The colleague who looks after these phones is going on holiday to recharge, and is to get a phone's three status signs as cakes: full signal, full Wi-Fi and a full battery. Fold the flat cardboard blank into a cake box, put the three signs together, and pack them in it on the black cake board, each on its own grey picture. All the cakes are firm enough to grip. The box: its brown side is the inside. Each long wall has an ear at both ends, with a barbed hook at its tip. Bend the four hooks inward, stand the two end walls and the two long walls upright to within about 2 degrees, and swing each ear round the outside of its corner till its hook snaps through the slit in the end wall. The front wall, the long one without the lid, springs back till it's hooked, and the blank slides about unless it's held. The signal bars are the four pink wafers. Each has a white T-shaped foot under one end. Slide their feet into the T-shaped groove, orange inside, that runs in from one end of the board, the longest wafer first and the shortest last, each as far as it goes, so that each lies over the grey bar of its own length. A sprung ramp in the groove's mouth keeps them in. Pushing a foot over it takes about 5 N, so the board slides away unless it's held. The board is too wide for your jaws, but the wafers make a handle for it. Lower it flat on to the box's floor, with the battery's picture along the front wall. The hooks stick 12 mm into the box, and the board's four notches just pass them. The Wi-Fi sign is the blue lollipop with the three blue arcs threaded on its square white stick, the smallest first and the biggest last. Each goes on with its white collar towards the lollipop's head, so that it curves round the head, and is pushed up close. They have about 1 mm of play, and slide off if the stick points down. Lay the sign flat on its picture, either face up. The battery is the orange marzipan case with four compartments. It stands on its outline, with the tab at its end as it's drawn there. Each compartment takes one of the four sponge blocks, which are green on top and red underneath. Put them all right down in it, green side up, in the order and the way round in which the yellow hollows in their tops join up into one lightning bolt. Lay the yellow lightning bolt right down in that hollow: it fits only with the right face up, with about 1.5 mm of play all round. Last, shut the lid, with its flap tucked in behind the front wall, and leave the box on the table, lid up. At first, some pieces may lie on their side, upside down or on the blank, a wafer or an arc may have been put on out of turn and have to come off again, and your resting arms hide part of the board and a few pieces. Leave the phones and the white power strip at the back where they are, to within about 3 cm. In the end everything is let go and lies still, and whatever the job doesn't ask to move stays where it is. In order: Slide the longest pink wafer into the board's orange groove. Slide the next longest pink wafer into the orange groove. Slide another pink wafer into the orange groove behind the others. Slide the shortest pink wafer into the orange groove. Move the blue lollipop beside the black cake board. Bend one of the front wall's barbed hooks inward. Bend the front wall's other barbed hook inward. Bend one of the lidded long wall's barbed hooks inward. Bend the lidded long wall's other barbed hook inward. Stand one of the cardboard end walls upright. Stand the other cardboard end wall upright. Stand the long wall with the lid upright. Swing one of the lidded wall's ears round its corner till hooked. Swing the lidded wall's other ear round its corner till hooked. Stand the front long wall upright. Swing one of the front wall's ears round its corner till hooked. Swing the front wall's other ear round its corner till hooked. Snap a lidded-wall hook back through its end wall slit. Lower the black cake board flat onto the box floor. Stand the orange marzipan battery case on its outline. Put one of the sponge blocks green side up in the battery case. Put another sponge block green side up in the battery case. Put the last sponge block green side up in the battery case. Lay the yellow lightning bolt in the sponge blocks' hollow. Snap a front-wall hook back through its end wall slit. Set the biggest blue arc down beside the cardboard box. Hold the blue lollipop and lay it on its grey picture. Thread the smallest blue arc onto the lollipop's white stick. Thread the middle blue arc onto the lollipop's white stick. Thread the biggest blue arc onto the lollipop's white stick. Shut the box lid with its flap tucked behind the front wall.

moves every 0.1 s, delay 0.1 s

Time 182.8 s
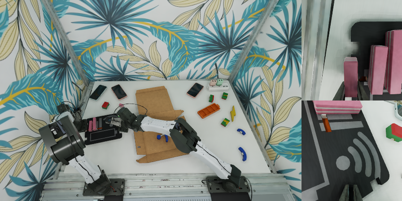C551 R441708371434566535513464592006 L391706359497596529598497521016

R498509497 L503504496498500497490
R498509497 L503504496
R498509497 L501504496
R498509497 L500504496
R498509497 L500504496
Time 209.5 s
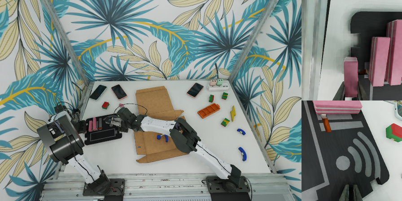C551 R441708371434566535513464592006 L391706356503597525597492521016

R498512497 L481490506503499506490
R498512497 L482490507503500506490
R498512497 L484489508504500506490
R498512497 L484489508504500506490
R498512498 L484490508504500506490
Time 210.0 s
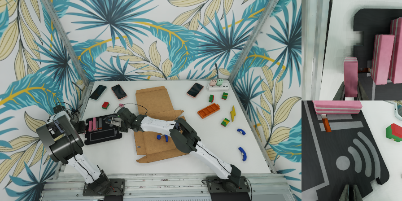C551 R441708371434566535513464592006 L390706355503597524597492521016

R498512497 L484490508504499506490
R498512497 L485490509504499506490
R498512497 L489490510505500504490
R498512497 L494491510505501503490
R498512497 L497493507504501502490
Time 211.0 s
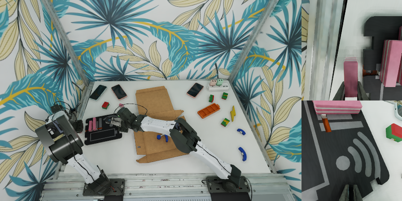C551 R441708371434566535513464592006 L386705356498597525598496522016

R498513497 L501497501
R498512497 L502497501
R498512498 L501498501
R498512497 L501498501
R498512497
R498512497
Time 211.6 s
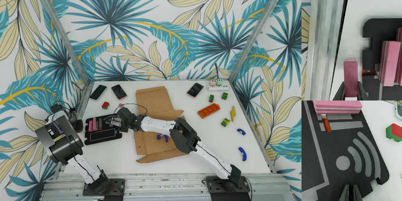C551 R441708371434566535513464592006 L386704356498597526598496521016

R498512497
R498512497 L501504500
R498512497 L502507501
R498512497 L503509501
R498512497 L504512501
R498512498 L506513499
R498513497 L507513497
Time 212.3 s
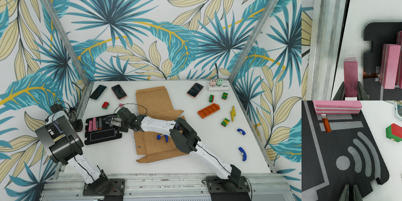C551 R441708371434566535513464592006 L385704357497596528598497521016

R498512497 L508512497
R498513497 L508512497498499498490
R498513497 L507511497498499498490
R498513497 L507511496498499498490
R498512498 L506509497498499498490
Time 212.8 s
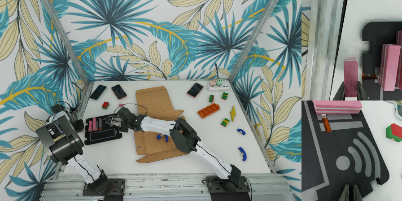C551 R441708371434566535513464592006 L386705358497596528598497521016

R498513497 L506509497498498498490
R498512498 L506509497498499498490
R498512497 L506509497498499498490
R498513497 L505508497498499498490
R498513497 L503506497
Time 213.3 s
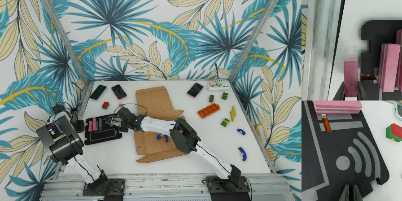C551 R441708371434566535513464592006 L387706357497596528598497521016

R498512497 L501504498
R498512497 L501504499
R498512497 L500503499
R498512497 L500503499
R498512498 L500503499
R498512497 L500503499
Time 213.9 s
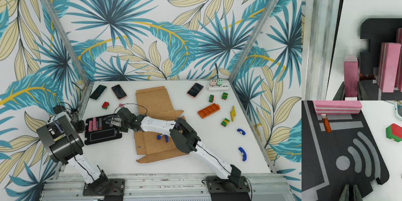C551 R441708371434566535513464592006 L387707357498596527598496522016

R498513497
R498512497
R498513498
R498512497
R498512497 L502500500
R498512498 L504500501
R498512498 L505500501
R498512497 L505500502
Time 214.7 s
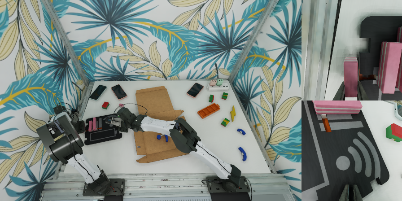C551 R441708371434566535513464592006 L388707357498596527598496522016

R498512497 L504499501
R498512497 L503499501
R498513497 L502498501
R498512497 L502497501
R498512498 L504497502
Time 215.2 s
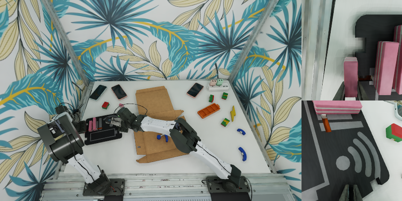C551 R441708371434566535513464592006 L390708357499596526598495521016

R498512497 L505497502
R498512497 L505497502
R498512497 L505497502
R498513497 L505497502
R498513497 L505497502
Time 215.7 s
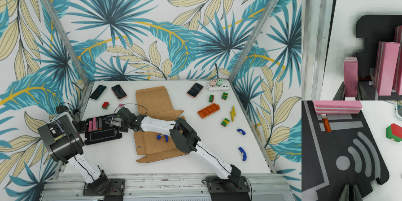C551 R441708371434566535513464592006 L390708357498597526597496522016

R498513497 L505497502
R498512497 L505498502
R498512497 L505498502
R498513497 L505498502
R498512497 L504498501
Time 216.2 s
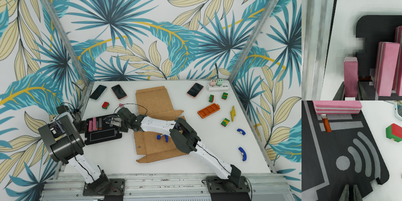C551 R441708371434566535513464592006 L390708357496597526597498523016

R498512497 L504498501
R498512497
R498512497 L499498500
R498513497 L499498500
R498513497 L498498500
R498512497 L498498500
R498512497 L499498500
R498513497 L499498500
R498513497
R498512497
R498513497
R498513497 L503501498499501499490
R498513496 L506504495498501497490
R498514496 L508506493496501497504
R498514495 L511509491495501496500
R497515495 L513511488494501495500
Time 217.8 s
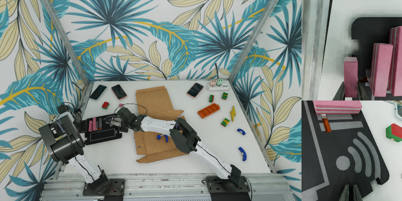C551 R441708371434566535513464592006 L391708358498596527598497522017

R497515494499499499500 L515514485493501494500
R497515494 L518516483492501493505
R497516493 L520518481491501492500
R497516493 L523521478489501491500
R497516493 L526523476488501490500
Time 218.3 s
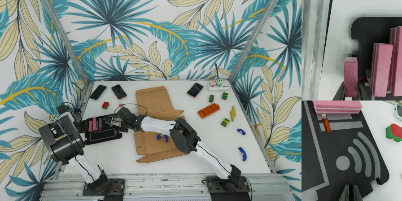C551 R441708371434566535513464592006 L391708358497596527598497522017

R497516493 L528525474487502489507
R497516493 L531528471485502488500
R497516493 L535528472485502486500
R497516493 L539528472485503485500
R497516493 L543528472485503484500
R497516493 L547529472485504482500
R497516493 L550528473485504483500
R497516493 L554528474485504483500
R497516493 L558528475485504483500
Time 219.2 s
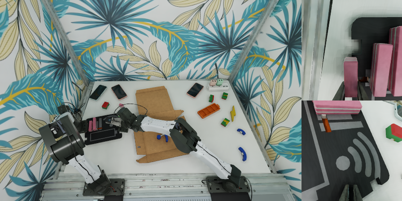C551 R441708371434566535513464592006 L391708358496596527598498522017

R497516493 L561527476486504482500
R497516493 L565527476486505481500
R497516493 L568527477486505480500
R497516493 L568527477486506478500
R497516494 L567527477486507476500
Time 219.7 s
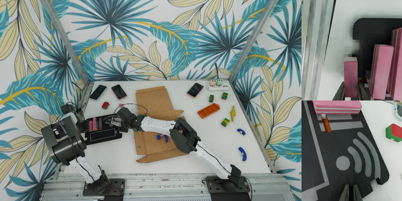C551 R441708371434566536513464592006 L392708358489596526597504525017

R497516493 L560524479488507477500
R497516493 L556522481489507479500
R497516493 L553519483490507481505
R497516493 L550517486491507482500
R497516493 L546515488492506484500
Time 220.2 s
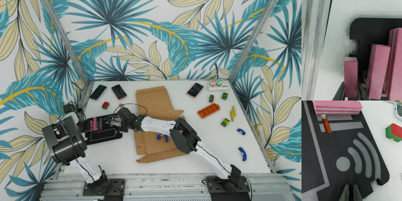C551 R441708371434566536513464592006 L393708358489596526596504526017

R497516493 L543512490494506485500
R496514494 L540510492495506487490
R496513496500499500500 L537508495496506489490
R495511497501500501500 L534505497497506490490
R494510498 L530503500498506492490
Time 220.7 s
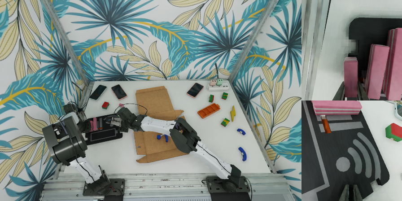C551 R441708371434566536513464592006 L394708358489596526596504527017

R494509499502500502500 L527501502499505493490
R493508500502500503500 L523498505500505495490
R493508500502500503500 L523499505500505495490
R494509500502500503500 L523500504500505494490
R494509499 L522501504500505495490
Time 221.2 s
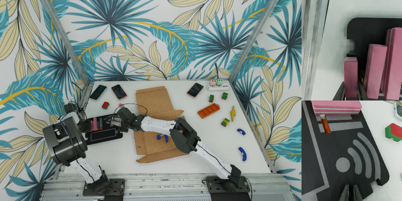C551 R441708371434566536514463592006 L395707358490596526597503526017

R494509499 L517500503500504496490
R495508499 L511500502500502497490
R495508499 L509499502
R495508499 L509499502
R495508499 L506499502
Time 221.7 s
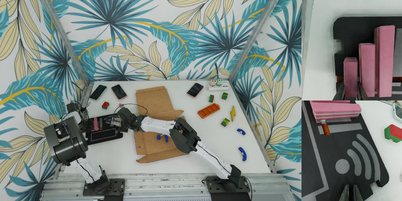C551 R441708371433565536514463592006 L399708359495596526597499523017

R495508499
R496508499
R496509499 L498499500
R496509498 L498499500
R496509498
R496509499 L498499500
R496509498 L498499500
R496509498
R496509498
R496509498
R496509498 L500499500500500501514
R496509499 L501500499500500501509
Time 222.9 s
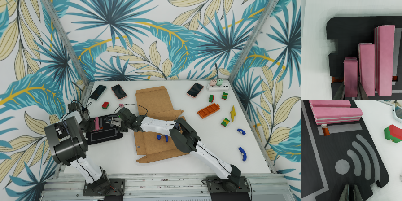C551 R440708371433565536514463592006 L401708359496597526598498522017

R496509498 L501500499500500501506
R496509498 L503503500
R496508499 L502491499
R496509499 L501477499
R496509498 L501479499
